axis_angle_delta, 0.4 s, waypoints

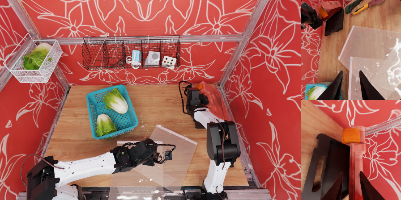R 505 -365 137, 65 -59 -47, 2 -61 79, 38. L 197 -72 146, 48 -54 -69, -83 -3 -56, 39. Camera -92 -48 913, 61 0 -79, -1 -100 -1

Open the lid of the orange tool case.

right position: 0.0 0.1 -0.2; rotation: -0.13 0.38 0.92 0.5; gripper: 0.0
left rotation: -0.93 -0.38 -0.02 0.1; gripper: 4.0
